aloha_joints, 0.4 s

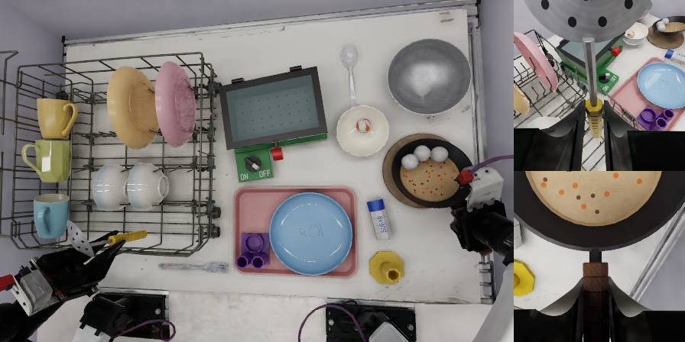R joints -44 95 67 -57 -24 -62, 236 -481 94, 34 23 -91, 34 -93 -11, 19. L joints -18 34 47 -21 27 4, 215 157 331, 70 -70 -13, -71 -71 -1, 16. Camera 288 -206 876, 8 19 -98, 0 -98 -19
[-0.311, 0.600, 0.824, -0.363, 0.471, 0.073, 0.18, -0.775, 1.656, 1.168, -0.993, -0.413, -1.083, 0.21]

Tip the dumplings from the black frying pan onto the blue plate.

[-0.311, 0.600, 0.824, -0.363, 0.471, 0.073, 0.00, -0.789, 1.593, 1.093, -0.890, -0.449, -1.027, 0.00]
